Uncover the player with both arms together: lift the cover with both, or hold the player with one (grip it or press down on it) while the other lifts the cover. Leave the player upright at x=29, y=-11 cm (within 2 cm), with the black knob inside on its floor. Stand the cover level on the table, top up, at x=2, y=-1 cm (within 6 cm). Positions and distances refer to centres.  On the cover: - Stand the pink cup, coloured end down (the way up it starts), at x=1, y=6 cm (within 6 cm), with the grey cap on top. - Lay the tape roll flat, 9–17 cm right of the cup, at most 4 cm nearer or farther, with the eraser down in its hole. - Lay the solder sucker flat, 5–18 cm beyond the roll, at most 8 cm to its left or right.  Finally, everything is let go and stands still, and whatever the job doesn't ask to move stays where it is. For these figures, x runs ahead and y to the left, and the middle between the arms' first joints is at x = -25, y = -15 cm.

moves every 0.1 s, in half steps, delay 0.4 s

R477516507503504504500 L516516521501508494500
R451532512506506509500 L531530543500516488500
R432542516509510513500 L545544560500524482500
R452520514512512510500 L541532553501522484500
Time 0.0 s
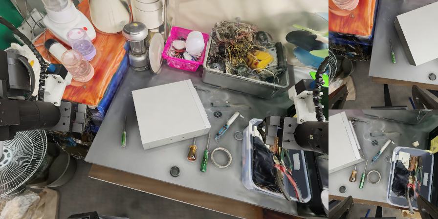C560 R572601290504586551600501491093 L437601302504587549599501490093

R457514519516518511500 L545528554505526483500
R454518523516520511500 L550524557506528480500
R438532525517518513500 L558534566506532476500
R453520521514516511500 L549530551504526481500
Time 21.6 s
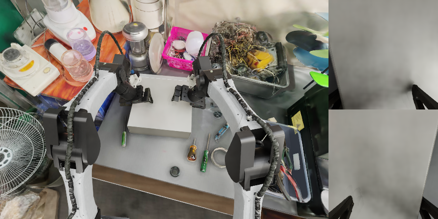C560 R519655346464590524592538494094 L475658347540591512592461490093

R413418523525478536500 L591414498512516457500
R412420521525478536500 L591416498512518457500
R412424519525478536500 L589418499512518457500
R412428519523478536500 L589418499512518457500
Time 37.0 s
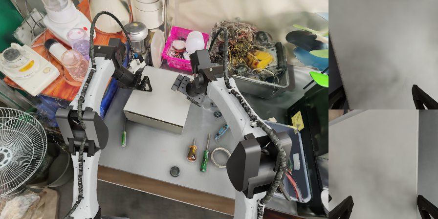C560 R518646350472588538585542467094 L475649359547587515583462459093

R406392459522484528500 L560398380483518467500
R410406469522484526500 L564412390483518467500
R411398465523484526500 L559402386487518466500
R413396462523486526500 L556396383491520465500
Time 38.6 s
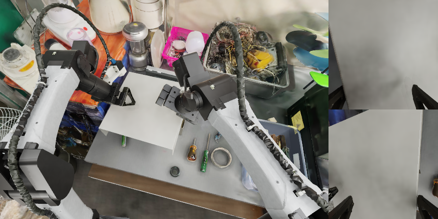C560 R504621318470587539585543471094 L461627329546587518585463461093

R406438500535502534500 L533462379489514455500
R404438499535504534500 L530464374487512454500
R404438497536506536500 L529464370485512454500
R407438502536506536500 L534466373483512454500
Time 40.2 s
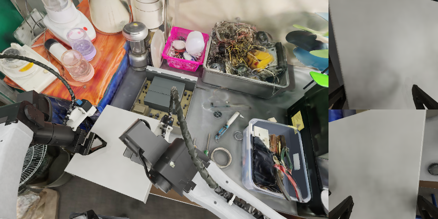C560 R484631284472589537587540471094 L442634296547586521583464458093

R436432578541508545500 L567492438475502456500
R436432578541508545500 L569492437475502456500
R436426578541508545500 L569488437475502456500
R438422578541508545500 L569484435475502456500
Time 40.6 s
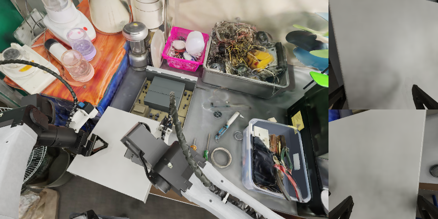C560 R484635285472589537587540470094 L442638296547585522583465457093

R438418578541508545500 L569478435475502456500
R438416578541508545500 L569478435473502456500
R438414578541508545500 L569476435473502456500
R438414578541508545500 L568476433473502456500
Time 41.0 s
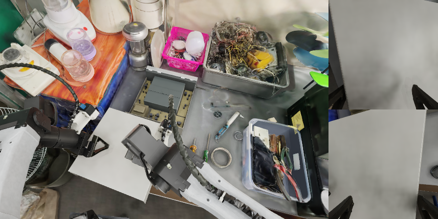C560 R484637285472589537587540470094 L442640296547585522583465457093

R438414578541508545500 L568476433473502456500
R438414578541508545500 L568476433473502456500
R438414578541508545500 L568476433473502456500
R442434577541508543500 L569496435473502456500
R444452578541508541500 L567516438473502458500
R448468580541508541500 L567532438473502458500
R449472581540508539500 L564536442476502460500
R449470583540508539500 L561534447476500462500
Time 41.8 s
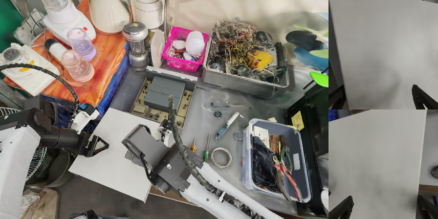C560 R484638285471588537587540471094 L442641297547585522583465457093

R451466583540508539500 L560532451479500463500
R455472580538508535500 L555534448475500466500
R458480576533508532500 L554536444473500467500
R465484568530508527500 L548530444469500469500
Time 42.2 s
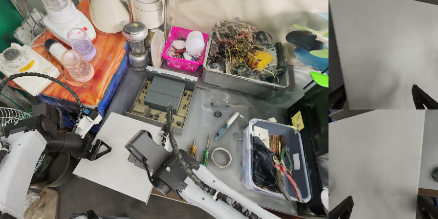C560 R485645284472589537587540470094 L442648295548585522583464457093

R474490562525508522500 L545526440468500472500
R479486559524508518500 L540516445470500473500
R483484556522510516500 L536512446473500477500
R490490545516506511500 L524512458476500480500
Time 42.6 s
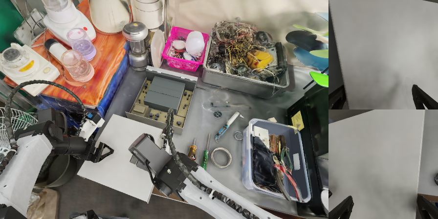C560 R485651285471588538586541470094 L442654296548585523583465456093

R497496535514504509500 L516510468481500485500
R501500526510504508500 L508510478484500489500
R501500526509504506500 L508510478484500489500
R506504521507504505500 L502510481486500491500
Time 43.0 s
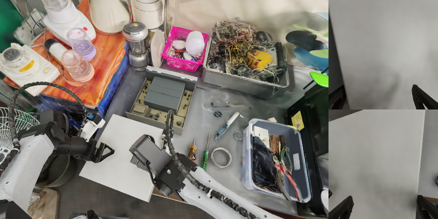C560 R485652285471588538586541471094 L442655296548585523583465456093

R510506518507504503500 L500510482488500492500
R515508515504504501500 L497510484489500494500
R519510513 L493510487491498496500
R522512510504504497500 L490510490491498498500
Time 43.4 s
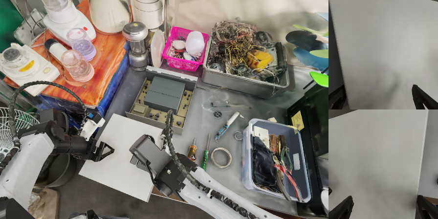C560 R484652285470588537586542472094 L442655297548584524583465456093

R526514509503504495500 L486510491492498500500
R530516508503506493500 L484510491492498502500
R531516510504506491500 L484512489490498500500
R533516514504508491500 L485514487490498500500
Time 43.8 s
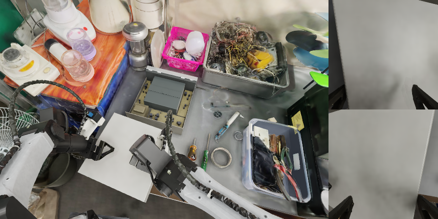C560 R484652284467588536586543473094 L442655298548584525583466455093

R535516513504508491500 L485514485490498500500
R536516515506508491500 L484514483488498502500
R536516515506510489500 L484516483488498502500
R536516515506510489500 L484516483488496500500
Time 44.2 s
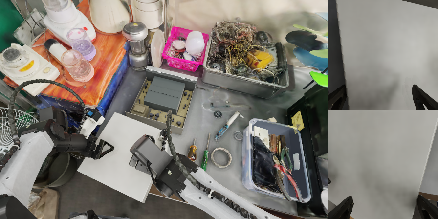C560 R483652283465587534586544474094 L442654300549583526582466454093

R536516517506510489500 L484516483488496500500
R536516517506510489500 L484516483488496502500
R536516517506510489500 L484516483488496502500
R536516517506510489500 L484516483488496502500
R536516517506510489500 L484516481488496500500
R536514515506510489500 L484516481488496500500
R531512512504508489500 L488516482488498500500
R529510511504508489500 L488514482488498502500
R529508511504508489500 L488514482488498502500
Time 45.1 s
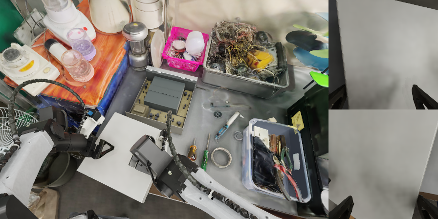C560 R483652283464587534586545474093 L442654300549583526582466454093

R529508511504508489500 L486514482488498502500
R529508511504506489500 L486514482488498502500
R531508510504508489500 L488514482488498502500
R526508507502506489500 L488514482488498502500
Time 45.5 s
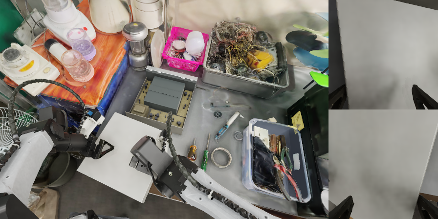C560 R483653283464587534585545474093 L442654300549583526582466454093

R524506506502506491500 L488514482488498502500
R522506506500504492500 L486514482488498502500
R522508506500504492500 L486514482488498502500
R522508506500504492500 L486514482488498502500
R521508504500504492500 L488514482488498502500
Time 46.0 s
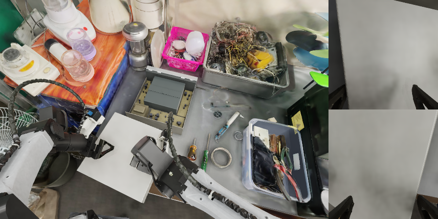C560 R483653283466587535586545474093 L442654300549583526582466454093

R521508504500504492500 L488514482488496502500
R521508504500504492500 L488514482488496502500
R521508504500504492500 L488512482488496502500
R521508504500504492500 L488512482488496502500
R519506502500504492500 L488512482488496502500
R515506501499504494500 L488512482488496502500
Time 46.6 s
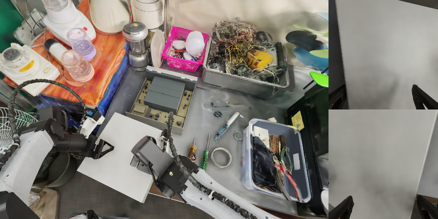C560 R484653283466587536586545474093 L442655300550583526582466454093

R510504498 L488512482488496502500
R508504498 L489512486491498504500
R507504496 L492508489493500504500
R507504496 L493506493497500505500
R507504496 L495506495
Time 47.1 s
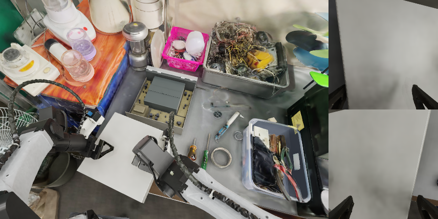C560 R485653284468587537586543473093 L442655299550583525582465455093

R507504496 L495506495
R507504496 L495506495
R523484491 L478486502
R538464484 L461468508
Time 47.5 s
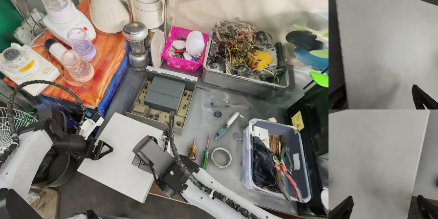C560 R485653284468587537586543473093 L441656298550583523582463456093

R538426484 L460428512
R529400484 L469400510
R533428489496490493500 L487396498
R546464493496480489500 L497404486494504501500
R563508488492472481500 L502414479492502500500
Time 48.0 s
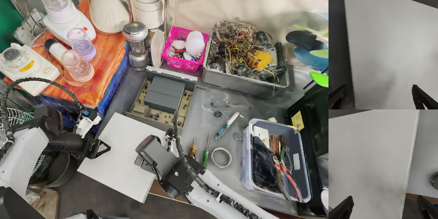C560 R489650283469587538586543472093 L438652299550584523582463457093

R542516486491476485500 L502444479492500500500
R544526483491468485500 L497450495496496503500
R554530483493460485500 L491450508499490504500
R557530487493462485500 L487448517503490505500
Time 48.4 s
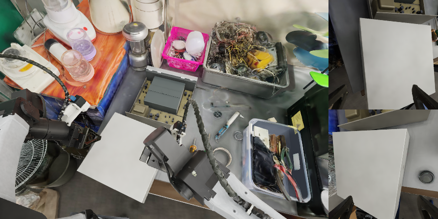C560 R495638284469587539587542475093 L435635302548584525583466455093

R558528486495458485500 L481458536510480508500
R559528488495452485500 L475474550512474510500
R553528488495456487500 L474484552512474510500
R557528487495454487500 L467480570521470512500
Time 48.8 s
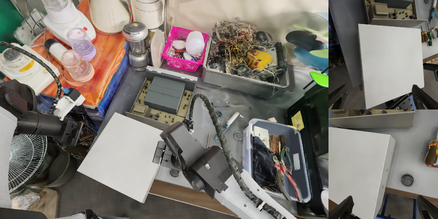C560 R505642285473590534593534484093 L435625302548584526583466456093

R558528486495450487500 L463476581525466515500
R551524488494456489500 L468476576525470515500
R555526487493452487500 L465470582530468517500
R555530487493448487500 L462466585532466518500
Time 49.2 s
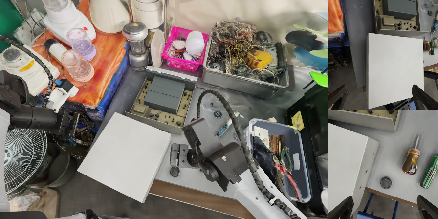C560 R517646285476593529597525499093 L432621307543584534588469464093

R550530486492454489500 L465466578530468517500
R555534487491454487500 L463464581532466516500
R555538487491450487500 L461462583534464518500
R549536488490456490500 L464464576532466516500
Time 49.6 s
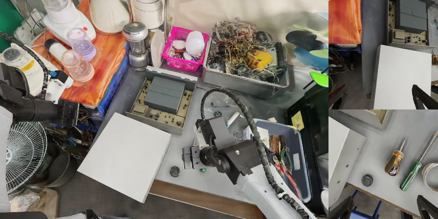C560 R528649286480595525597517517093 L429620316534582545593475474093

R553538488490452490500 L463462581534464518500
R555540491491448487500 L458458588536460517500
R543536489492458489500 L462460577532466516500
R520544490492460491500 L461460579534464516500
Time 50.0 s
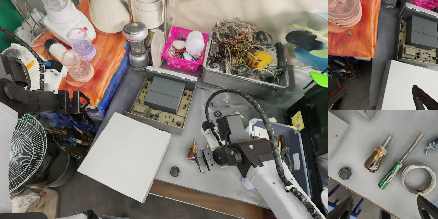C560 R540652286484596521594508533093 L425617325523579557597483485093

R505546493495464493500 L458464578531466514500
R501548496495470493500 L461468579531466514500
R498536498495478497500 L467474562525474511500
R494522501496486499500 L470472555525476511500
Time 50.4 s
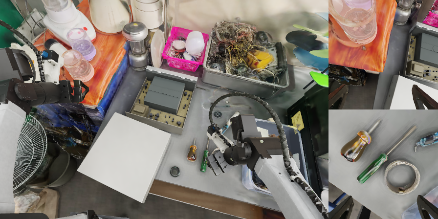C560 R550657285488598517587502550093 L422614334509573568599490497093

R492512502496492503500 L473470550524478509500
R491510498495496503500 L475472550524478509500
R491510496493498504500 L479474547522480508500
R491510494493498504500 L480474543520482508500
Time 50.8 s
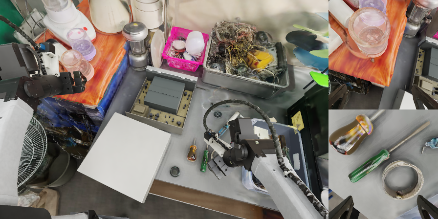C560 R551662285491598515579498561093 L418612342498568574599494508093

R491510494493498505500 L481474540520484508500
R491510494493498505500 L481472538520484508500
R489510494493498505500 L481468540522484508500
R489510494493498505500 L485468536520486508500
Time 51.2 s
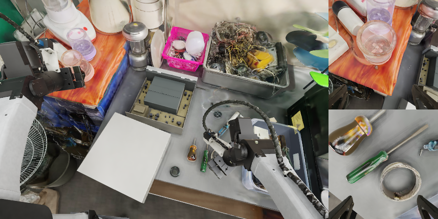C560 R551662286491598515578497562093 L417611346492564576599496515093

R489510494493498505500 L488470531520490506500
R489510494493498505500 L489468525518492507500
R489510494493498505500 L490468522517492505500
R489510494493498505500 L490472522515492505500
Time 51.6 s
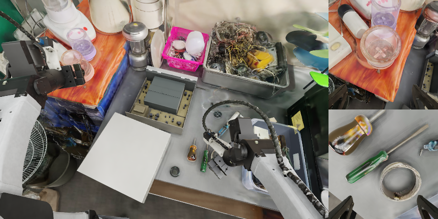C560 R551662286491598515578497563093 L415611348487562577598497519093

R489508496495498505500 L492472522515494505500
R491504496497500505500 L492472522515494505500
R491500498 L492472522515494505500
R493500497 L492472522515494505500
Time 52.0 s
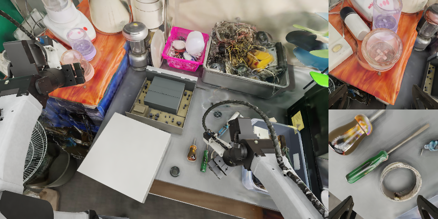C560 R551663285491599515578498563093 L415611349486561578598497520093

R493500497 L492472522515494505500
R493500497 L492472522515494505500
R493500497 L494474520515494503500
R493500497 L495478515511496502500
R495500497 L496484509509498502500
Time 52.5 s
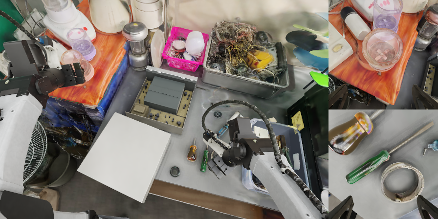C560 R551663285491599513578499563093 L415611349485561578598498521093

R496500499 L497488507
L499488506
L499490504
L499492504
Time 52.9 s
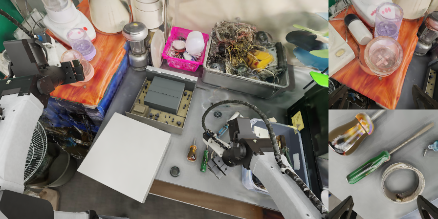C560 R551663285490599513578499563093 L414609351483557580597498522093

L501492504
L501492504
L500492502
L498492502
L500492502
L500492502
L498492502
L500492502
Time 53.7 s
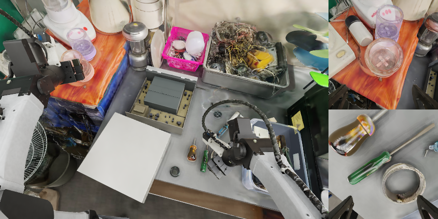C560 R550663285489599513578500563093 L414608352482557580597498523093

R496504501498498500460 L500492502
R492508502498498500460 L498492502
R490510502500498500460 L498492502
R491510504502500500479 L501492504
R493514507502500500488 L500492502
R497514507 L500492502
R499516506 L498492502
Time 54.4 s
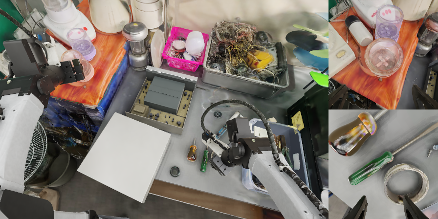C560 R550664285489599511578501563050 L414608352482557580597498523093

R501516506 L500492502
R501516506 L500492502
R501518506 L498492502
R501518506 L500492502
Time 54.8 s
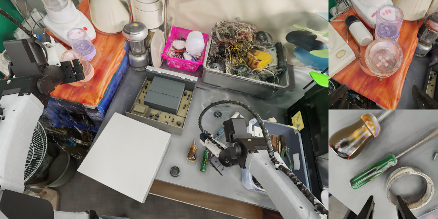C560 R548666285489599511577502563034 L414608352482557580597498523093

R501518506 L500492502
R501518506 L498492502
R501518506 L498494502
R502516508 L500492502
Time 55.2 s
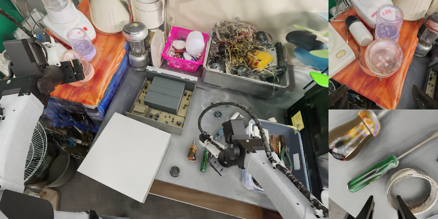C560 R548668285489599510577502563034 L414608352482557580597498523093

R502518508 L500492502
R502518508 L500494502
R501518506 L498492502
R501518506 L498494502
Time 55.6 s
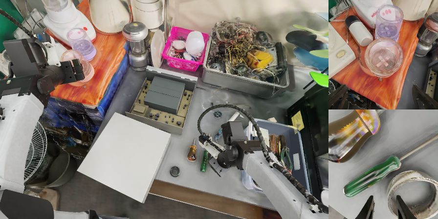C560 R548671284489599510577502563034 L414608352482557581597498523093

R502518508 L500494502
R501516506 L500492502
R501516506 L500494502
R500500500500500500500 L500494502
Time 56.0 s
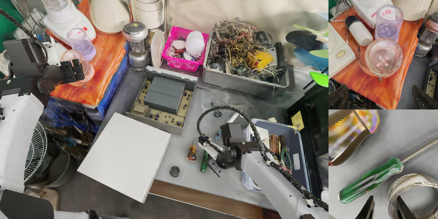C560 R548673285489599510577502563034 L414608352482557581597498523093

L500494502
R500498500 L500492502
R500496502 L500494502
R500494502 L500494502
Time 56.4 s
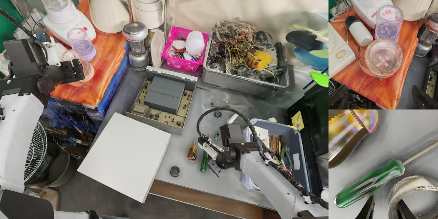C560 R548675285489599510577502563034 L414608352482556581597498523093

R500494502 L500494502
R500494502502500500466 L500494502
R500494502502500500466 L500496502
R500494502502500500486 L500494502
R501494504502500500493 L500494502
R501494504502500500493 L500496502
R501494504502500500493 L500496502
R501494504 L500496502
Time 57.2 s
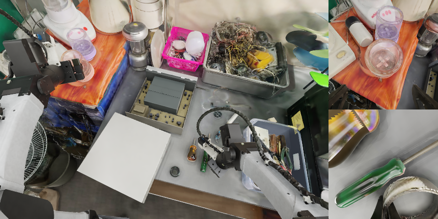C560 R548675284489599510578502563007 L414608352482556581597498523093

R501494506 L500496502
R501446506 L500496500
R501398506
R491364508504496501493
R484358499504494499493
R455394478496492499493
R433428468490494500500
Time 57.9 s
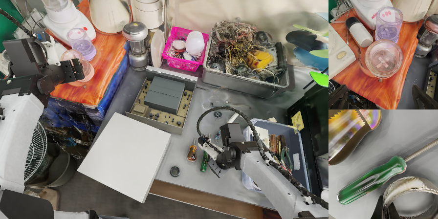C560 R548672284489599509578503563007 L414608352482556581597498523093

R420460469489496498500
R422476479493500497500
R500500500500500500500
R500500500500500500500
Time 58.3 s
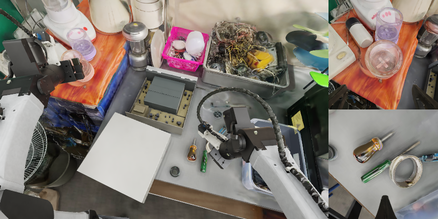C560 R543651288488598514574500567000 L414608352482555581597498523093

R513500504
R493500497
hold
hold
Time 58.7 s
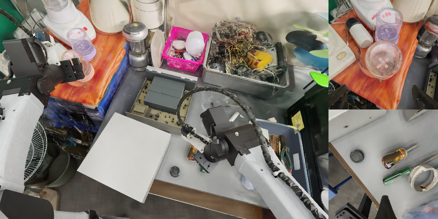C560 R533647284486598510571503570000 L414608352482555581597498523093

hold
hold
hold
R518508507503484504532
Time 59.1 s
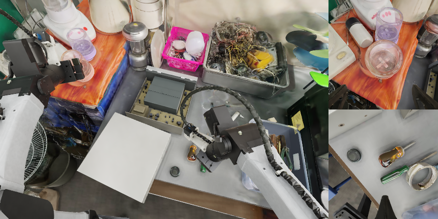C560 R533648284486598510571503570000 L414608352482555581597498523093

R531518512504470507532
R542526516502456512522
R543530520503448514500
R537534521503440516500
R534534518503438516500
R534532518505438517500
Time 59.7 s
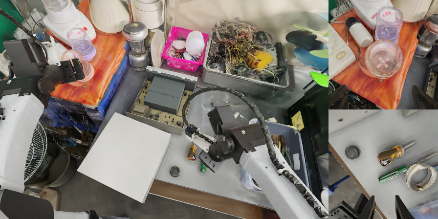C560 R536649285484598509567504574031 L414608352482556581597498523093

R534530518505438517500
R533528520506440519500
R531524522508442519500
R520528517507454515500
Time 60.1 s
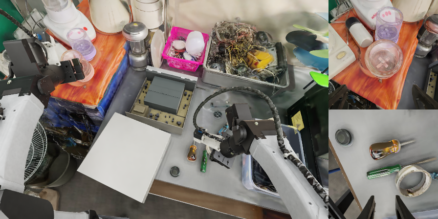C560 R544654288477597503547508588031 L414608352482556581597498523093

R510532508506464511500
R499536504504478509500
R496538501502488508500
R495540497499494506500
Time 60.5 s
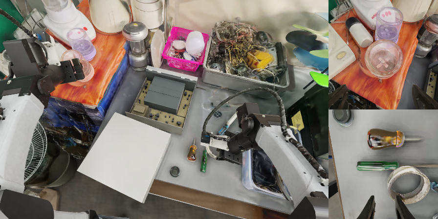C560 R550660290470595497523510597031 L414608352482556581597498523093

R496528499499498506500
R496524501
R496522501
R495526497
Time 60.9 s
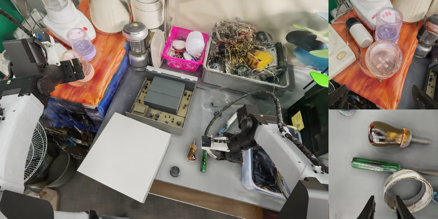C560 R551665291468595495511509599031 L414608352482555581597498523093

R495528495497500505500
R495528495497500505500
R495524495497500505500
R495518497497500505500
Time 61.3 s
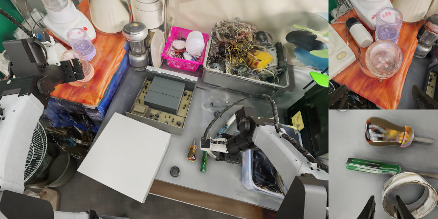C560 R551667292468595496511507599031 L414608352482555581597498523093

R495512495497500505500
R495510495495500505500
R496508493495500505500
R496508493495500505500
